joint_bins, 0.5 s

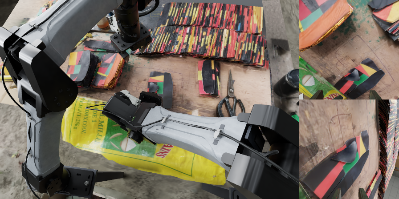R joints 66 124 81 -29 49 -18, 295 48 54, 77 -11 -62, 60 -20 78, 24. L joints -26 133 134 -90 -4 -71, 404 122 147, 3 5 -100, 70 -71 -2, 60. Camera 60 0 576, 40 11 -91, 12 -99 -7

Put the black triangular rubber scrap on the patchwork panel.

111 57 59 177 95 54 82 128 128 128 128 128 128 165
